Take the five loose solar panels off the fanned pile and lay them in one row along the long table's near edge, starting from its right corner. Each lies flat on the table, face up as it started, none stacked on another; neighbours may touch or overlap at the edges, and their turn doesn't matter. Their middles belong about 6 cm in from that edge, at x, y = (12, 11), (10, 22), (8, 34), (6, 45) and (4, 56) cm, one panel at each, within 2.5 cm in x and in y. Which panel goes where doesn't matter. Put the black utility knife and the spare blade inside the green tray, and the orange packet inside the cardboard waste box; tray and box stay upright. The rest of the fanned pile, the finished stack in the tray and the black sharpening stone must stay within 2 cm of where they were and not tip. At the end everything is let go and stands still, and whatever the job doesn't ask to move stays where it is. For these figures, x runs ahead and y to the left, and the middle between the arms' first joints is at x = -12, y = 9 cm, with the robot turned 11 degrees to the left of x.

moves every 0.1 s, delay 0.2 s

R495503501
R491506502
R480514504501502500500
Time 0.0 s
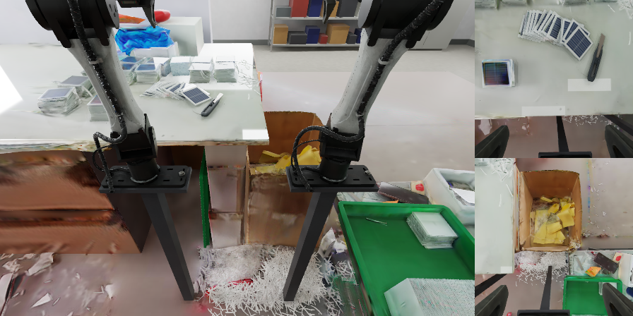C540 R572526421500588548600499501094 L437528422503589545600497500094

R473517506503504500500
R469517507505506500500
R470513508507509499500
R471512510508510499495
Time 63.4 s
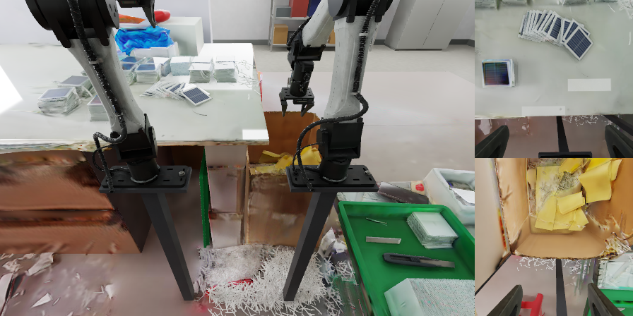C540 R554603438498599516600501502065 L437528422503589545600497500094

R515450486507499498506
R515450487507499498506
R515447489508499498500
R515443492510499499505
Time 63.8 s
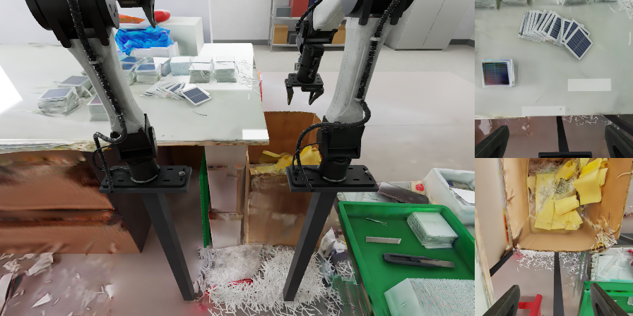C540 R558590434499598520600501502071 L437528422503589545600497500094

R514440494511499499500
R513441494512499499500
R512442493511499499500
R512443491510499499506
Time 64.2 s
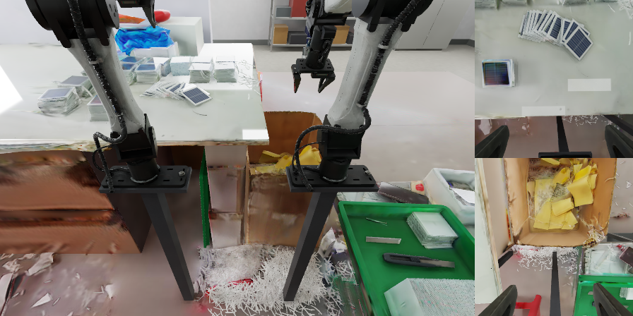C540 R561576431499597525600500501076 L437528422503589545600497500094

R512443491510499499506
R511443490511498499506
R511443489511498499500
R511442488511498499500
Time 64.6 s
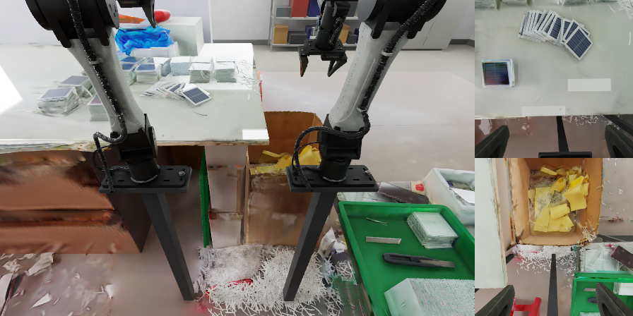C540 R564562428500595530600500501082 L437528422503589545600497500094

R511442488511499499500
R510443487511498499506
R510444486511498499506
R510444485511498498506
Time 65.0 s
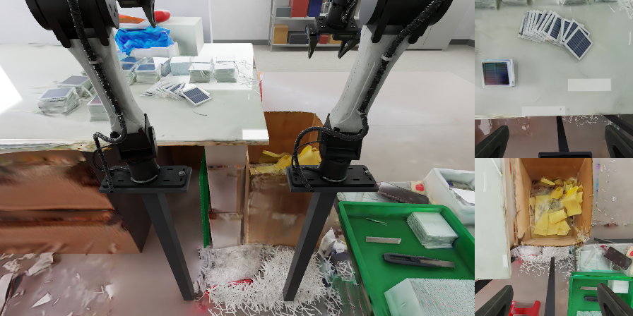C540 R568548426500593536600500500085 L437528422503589545600497500094

R509445485511498498500
R507453486510498498500
R505463488509498499500
R503476491507498499500
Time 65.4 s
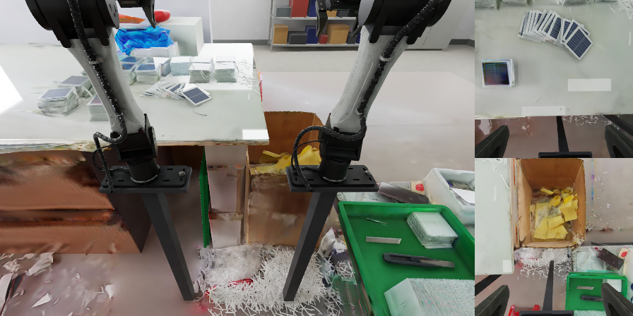C540 R571533423500591542600500500092 L437528422503589545600497500094

R502484494506498499500
R501486497506498498500
R502486499507499498500
R503486501508499498500
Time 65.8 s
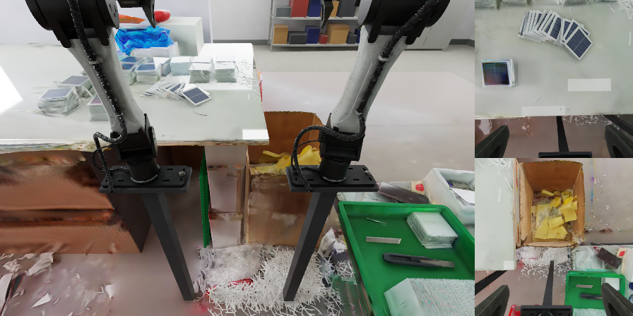C540 R571529421499591542600501501092 L437528422503589545600497500094

R503486501508499498500
R503486501508499498500
R503486501508499498500
R503486501508499497500
R503486501508499497500
R503486501508499497500
R503486501508499497500
R503486501508499497500
R503486501508500498500
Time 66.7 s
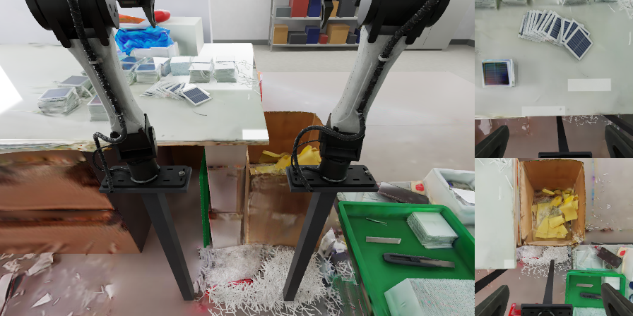C540 R571529421498591542600501501092 L437528422503589545600497500094

R503487502507500498500
R503491504505500499500
R502494506504500499500
R502496506503500499500
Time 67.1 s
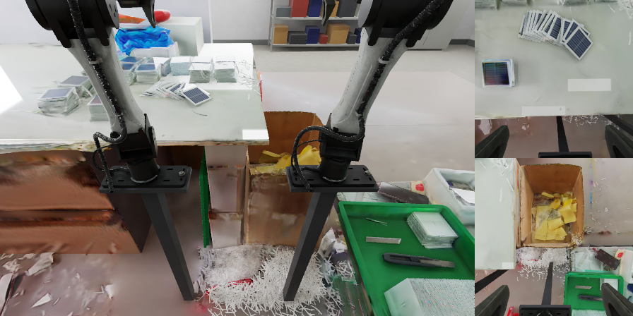C540 R571527419499589545600500502092 L437528422503589545600497500094

R502496506503500499500
R502496506503500499500
R502496506503500499500
R502496506503500499500
R502496506503500499500
R502496505503500499500
R501497504
R501499503
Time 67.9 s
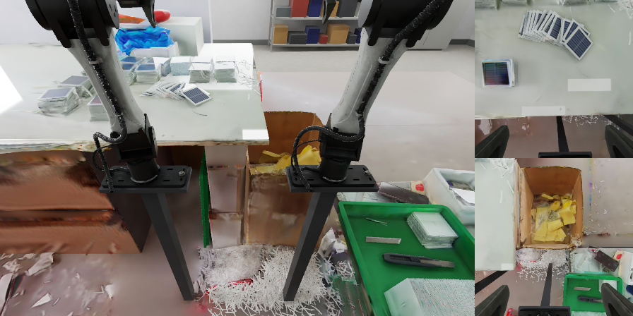C540 R571526420500589546600499502092 L437528422503589545600497500094

R501499502
R501499502
hold
hold
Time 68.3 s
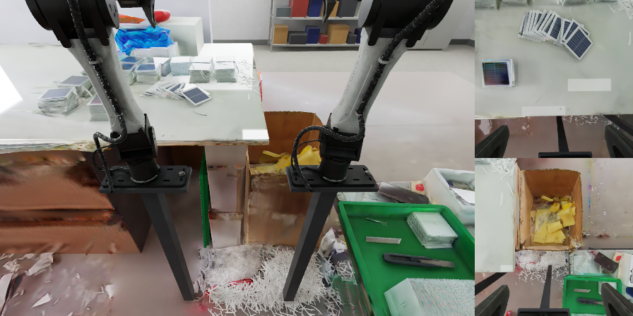C540 R571525421500588547600499502092 L437528422503589545600497500094

L502504504500502500500
L503508508499503501500
L506517517499506502489
L509527526498510502489
L511534533497513503485
L511534537498514504491
L512532538500514504487
L512531537500515505491
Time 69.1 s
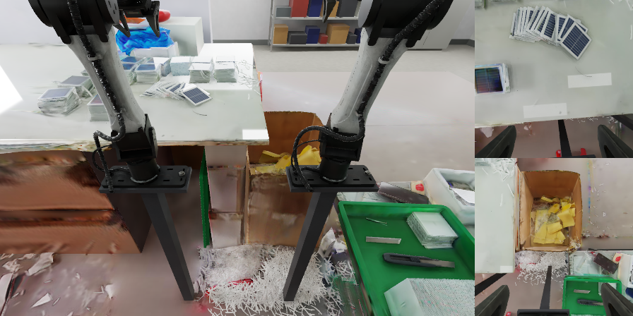C540 R571525421500588548600499502092 L439536428505591541600498492078

L512531537500515505487
L512533537500515505491
L512534536499515505487
L512535535499515505491
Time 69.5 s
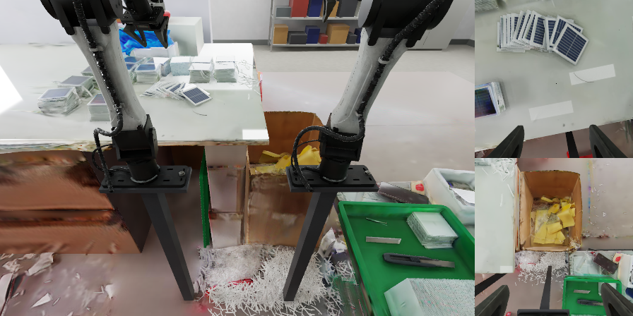C540 R571525421500588548600499502092 L443545438508592538598500479062

L513534535499515505487
L513534535500515505491
L513532535500516504487
L513530536500516504491
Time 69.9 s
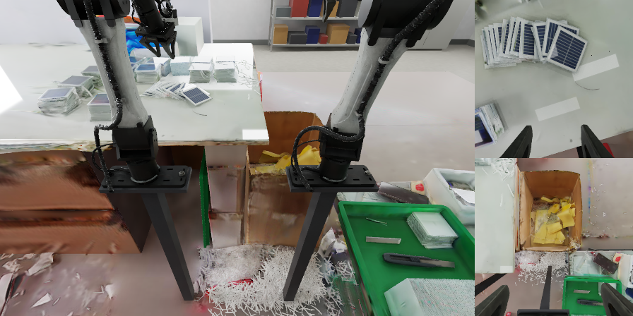C540 R571525421500588548600499502092 L447556447510593534594502467046

L513528538501516504487
L515526539502516504491
L516525538502516504487
L516526538501516504491
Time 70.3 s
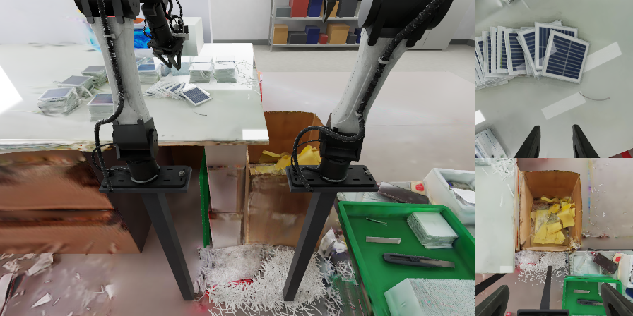C540 R571525421500588548600499502092 L450568456512595529589503454030

L516528537501516504487
L515530536500516503491
L514531533499516503491
L514531531499516503495
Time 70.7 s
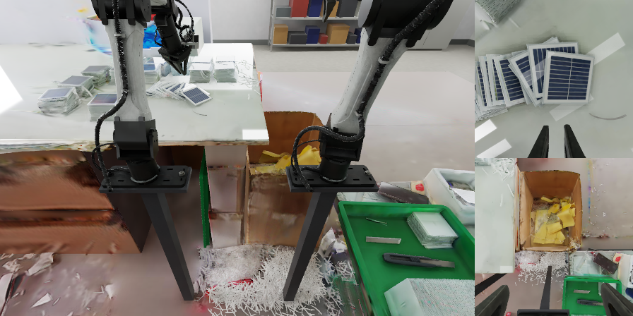C540 R571525421500588548600499502092 L454576467513596527582505443013

L512523520499513502500
L511523513499510502496
L510522511499507501500
L509519511500506501500
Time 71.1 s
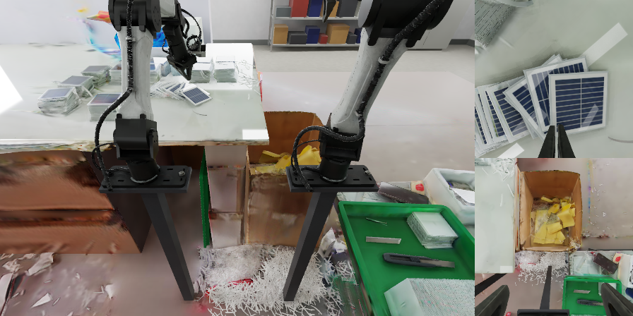C540 R571525421500588548600499502092 L456585475513596524575506434002

L508521510500504500500
L508520508500504500500
L507519508500503500500
L507520506500503500500
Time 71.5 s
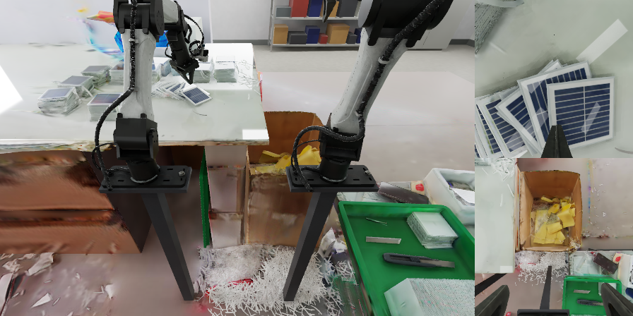C540 R571525421500588548600499502092 L457589477513596523573506432000

L507518504499503500500
L507518503499503500500
L507520501498503500500
L507522501498503500500
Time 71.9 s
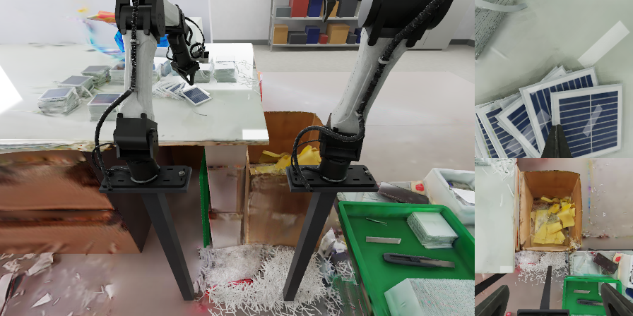C540 R571525421500588548600499502092 L457592479513596525573508432000

L507522500497503500500
L507520498497503500500
L506518497497503500500
L506515497497503500500
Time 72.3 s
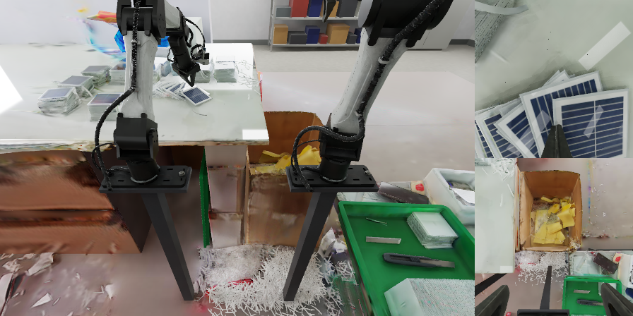C540 R571525421500588548600499502092 L457594480514596525572508431000

L506515497497503500500
L506515496497503500500
L506515496497503500500
L506515496497503500500
L506515496497503500500
L506516495497503500500
L506515495497502500500
L504513495497502500500
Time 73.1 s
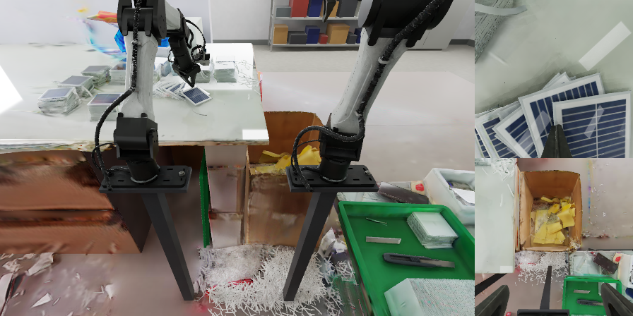C540 R572525421500588548600499502092 L458594480514596526572508431000

L504512496497502500500
L504512496497502500500
L504511496497502500500
L503511496497502500500
L503511496497502500500
L503511496497502500500
L503511496497501500500
L504511496497501500500
L503509496
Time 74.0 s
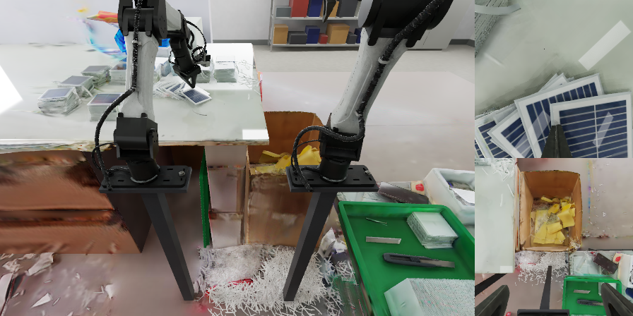C540 R572525421500588548600499502092 L458595480514596525571508430000

L503508496
L502508497
L502508497
L502508497
L502508497
L501509498
L501511500
L506513495497501501500
L512515490497501501500
L518518482496501503500
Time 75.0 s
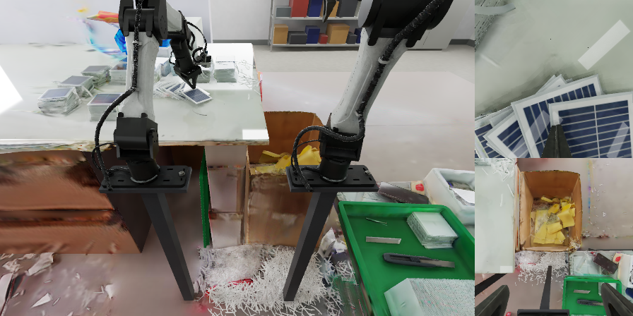C540 R572525421500588548600499502092 L459596480514596525571508430000

L521519476495501503500
L519516469493499504500
L516513467492497505500
L512510465492496506500
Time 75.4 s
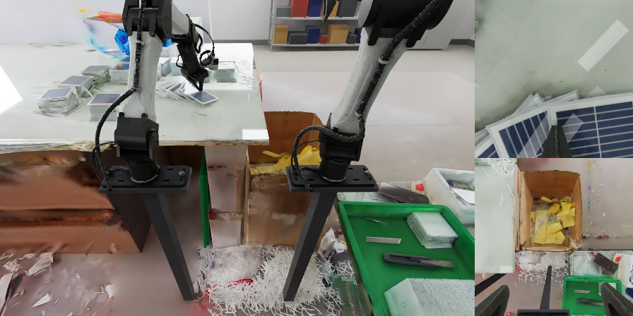C540 R572525421500588548600499502092 L467599479516595525567509426000

L511506463492495507500
L510503462492495507500
L509499464493494507500
L506498462493494507500
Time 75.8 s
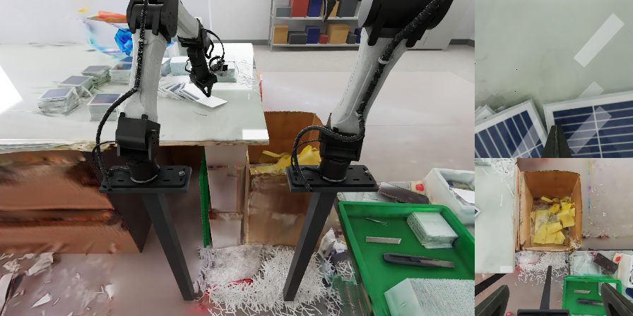C540 R572525421500588548600499502092 L475602471514597521565507425000

L505497459493494507500
L495498457492495507500
L485499458492495507500
L475501459492495507500
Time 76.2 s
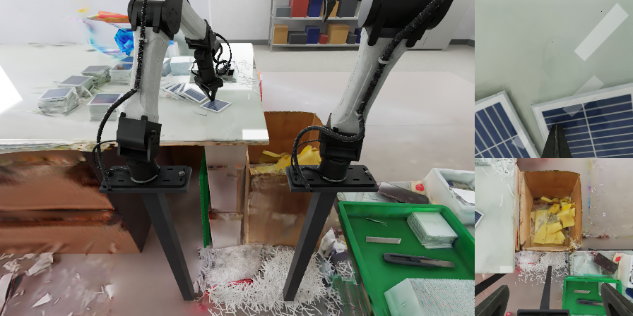C540 R572525421500588548600499502092 L479602463508598518566509425000

L470502460492495507500
L466502461492495507500
L466502463492496508500
L469502469492496507500
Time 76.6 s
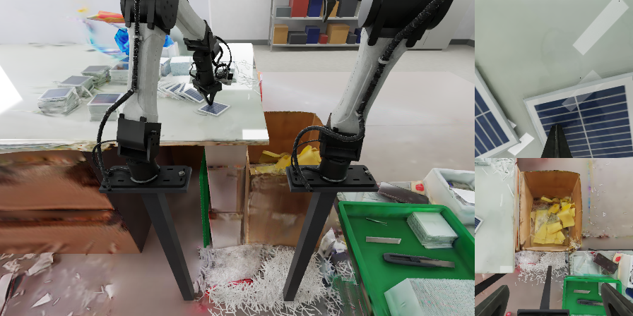C540 R572525421500588548600499502092 L477602454505599515566508425000

L470503471492497507500
L472503472492497507500
L471504471492498508500
L472505472492498508500
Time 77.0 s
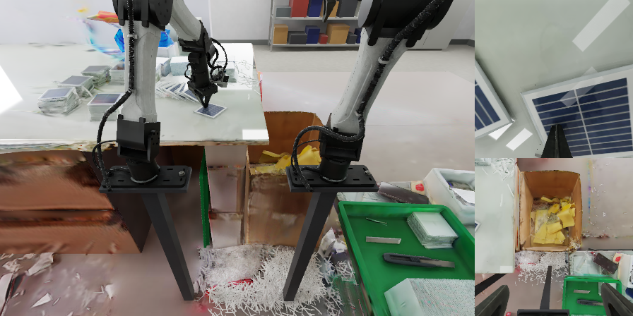C540 R572525421500588548600499502092 L473602450503599513567507427000

L474505473492498508500
L474505473492498507500
L474504472492498507500
L474504472492498507500
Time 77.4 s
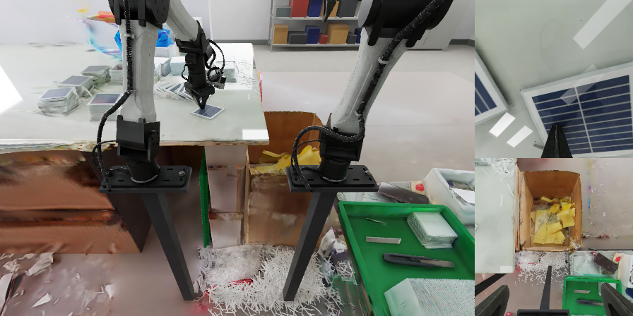C540 R572525421500588548600499502092 L470602447502599512567508427000

L475504472492498507500
L477504475492498507500
L479504477492498507500
L481503478492498506500
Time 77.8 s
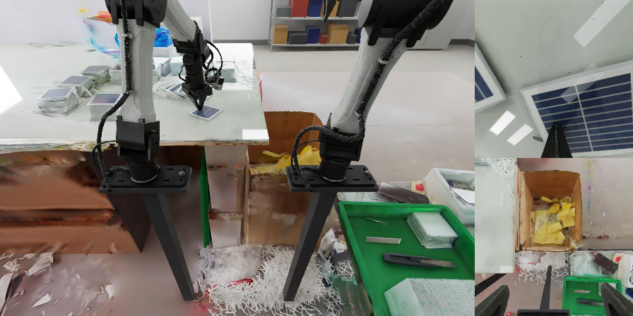C540 R572525421500588548600499502092 L468602445501599512568508427000

L481503478492498506500
L500500500500500500500
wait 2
L496500500
L496500500
L496500500
L497500500
L497500500
L498500500
L498500500
hold
L498500500
L498500500
hold
L499494500
L499489499
L506479499
L512469499499499501500
L525470500499498501500
L537476498499497501500
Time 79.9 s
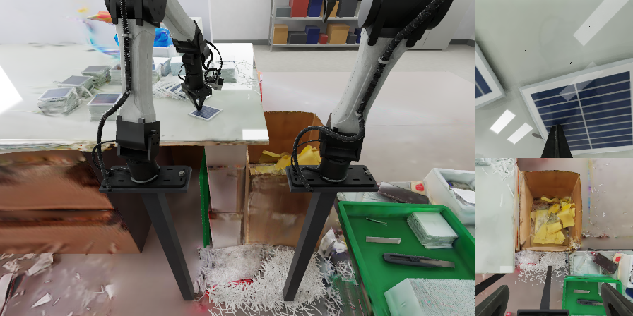C540 R572525421500588548600499502092 L468601445500599511567508427000

L541488494497495501500
L535498491496494502500
L524501493496493502500
L512504495497493502500
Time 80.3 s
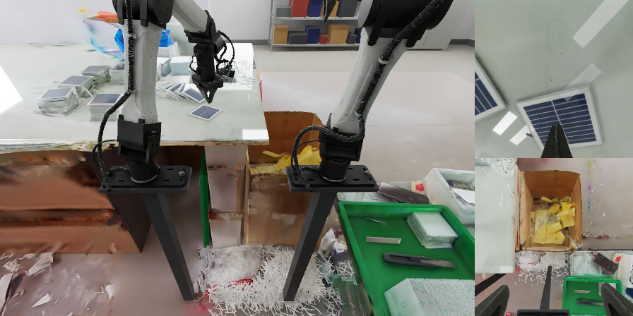C540 R572525421500588548600499502092 L480596446500599511566508425000

L506504498499494501500
L502506499500495501500
L503506500501496500500
L504505500
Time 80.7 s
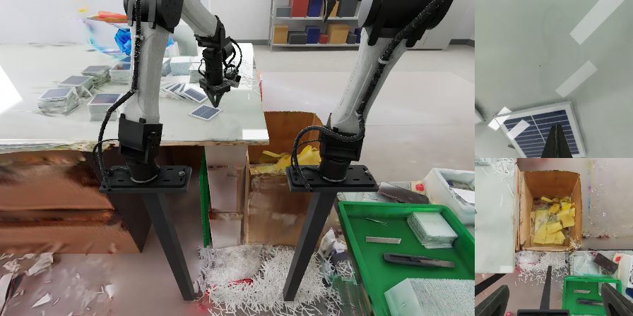C540 R572525421500588548600499502092 L484599445498600507569507427000

L503507499
L502509498
L502510497
L502510498
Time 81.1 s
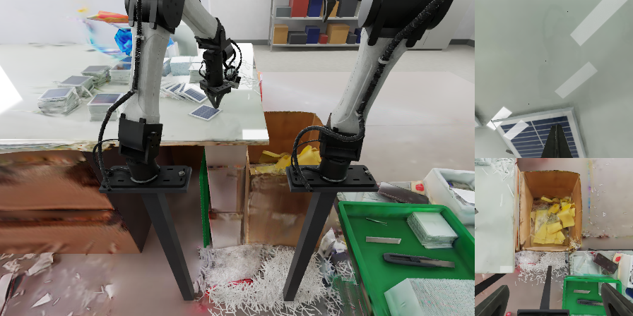C540 R572525421500588548600499502092 L484601445498600508570507429000

L502506498
L502505497
L502505497
L502505496
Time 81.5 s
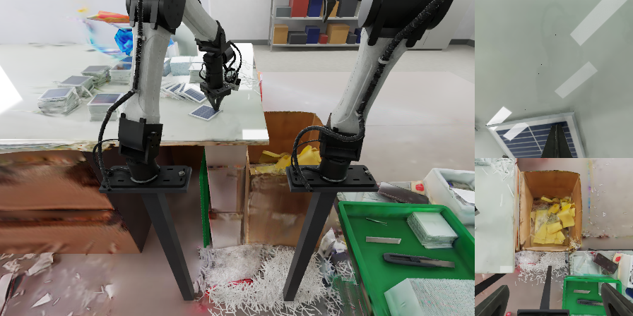C540 R572525421500588548600499502092 L484602445498600508570507429000

L502505496
L502505496
L502505497
L502505496
L502505496
L501505496
L501505496
L498505492498499501500
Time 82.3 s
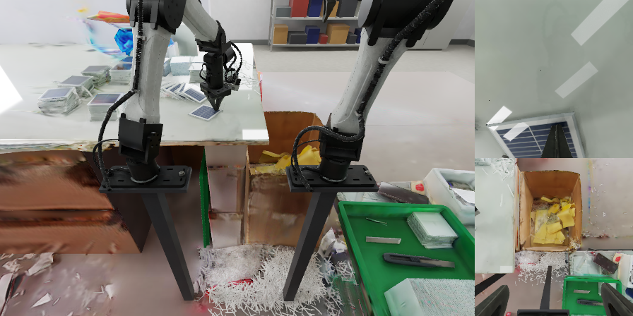C540 R572525421500588548600499502092 L484602445498600508570508429000

L495505488
L488505479497499503500
L482504472495499504500
L473503468494499505500
L466503466492499505500
L461502467492500505500
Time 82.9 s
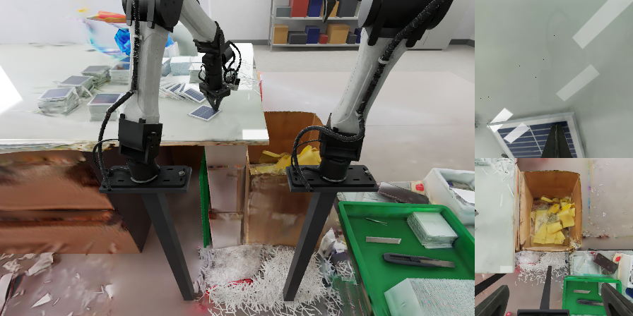C540 R572525421500588548600499502092 L483602444498599512570509429000

L457501471492500504500
L456501474493500504500
L458501476494501503500
L459498477495502503500
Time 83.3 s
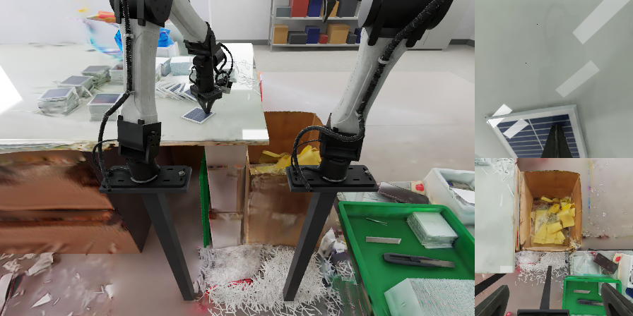C540 R572525421500588548600499502092 L475602438497600509571509430000

L460499478496502503500
L461496479496502502500
L462496481497503502500
L463496482497503502500
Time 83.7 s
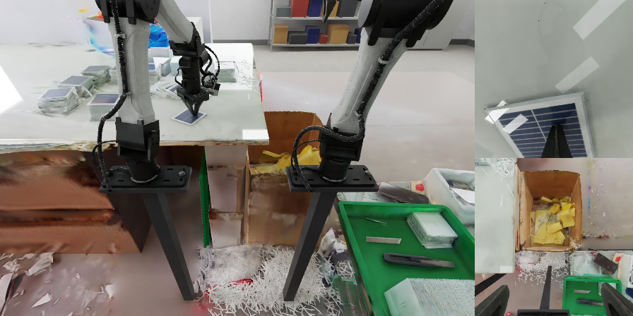C540 R572525421500588548600499502092 L464602434496600507572508431000

L464496483498503502500
L465495483499503501500
L464495483499503501500
L464494484499503501500
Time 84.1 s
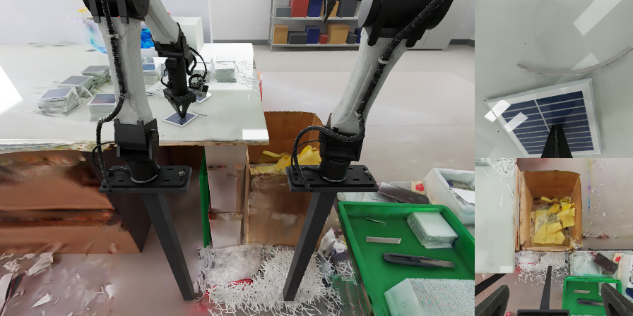C540 R572525421500588548600499502092 L453602431495600505572507431000

L466494485499503501500
L467495485500503501500
L467496485500503501500
L466495485500503501500
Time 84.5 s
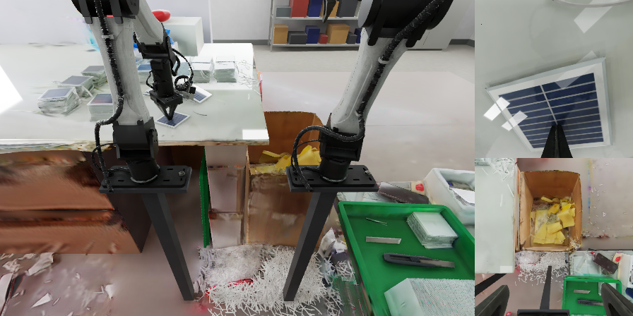C540 R572525421500588548600499502092 L443602427495600504572506431000

L466496486500504501500
L467496485500504501500
L470497485500504501500
L478495487500504501500
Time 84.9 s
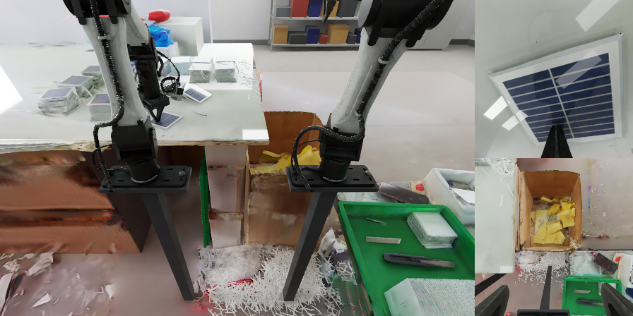C540 R572525421500588548600499502092 L432602425496600505572506431000

L482495488499503501500
L484494489499503501500
L483495489
L485495489
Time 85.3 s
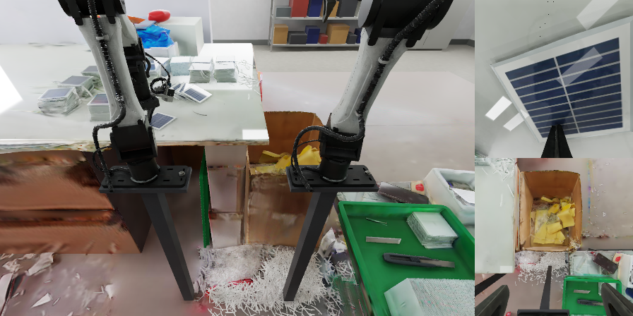C540 R572525421500588548600499502092 L426602423496600505571507430000

L488496491
L490497492
L490498492
L490498492
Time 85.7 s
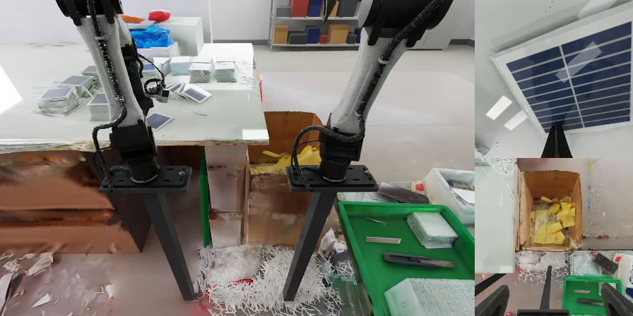C540 R572525421500588548600499502092 L421602421496600505571507430000

L490498492
L493498493
L495499494
L497499494
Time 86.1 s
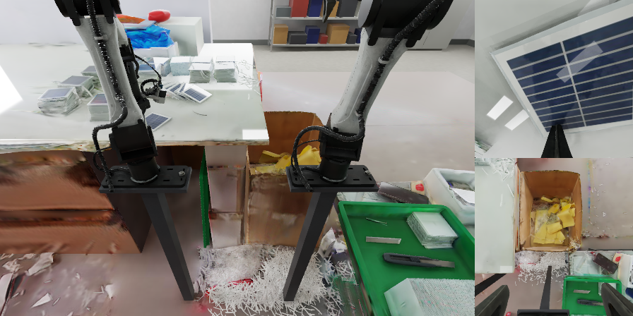C540 R572525421500588548600499502092 L419602420495600505571507430000

L498500494
L500500500
hold
hold
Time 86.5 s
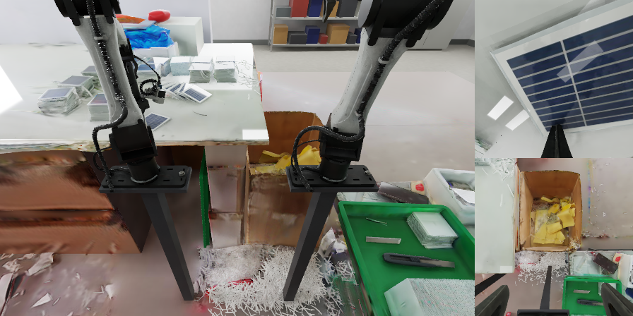C540 R572525421500588548600499502092 L419602420495600505570507429000

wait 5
L499495500
L499490500
L503479501
L507469503
L519471507
L531475511
L540480511
L539482513502496500500
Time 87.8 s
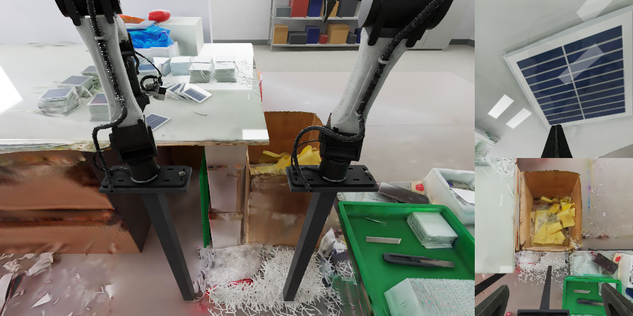C540 R572525421500588548600499502092 L421599422495600503569506428000

L525482510503495500500
L520487510503494500500
L518492508502495500500
L518493508502496500500
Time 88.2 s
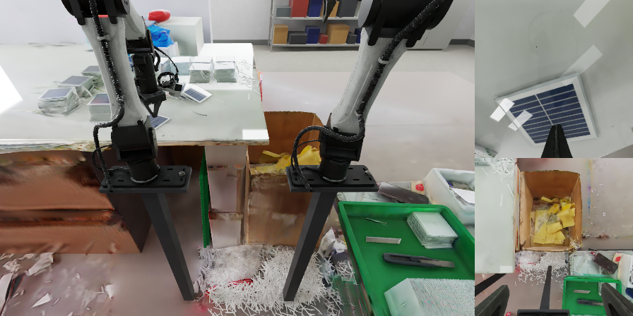C540 R572525421500588548600499502092 L432598425495600503568506427000

L514499507502497500500
L506503506502497500500
L503505506503497500500
L503506505503498500500
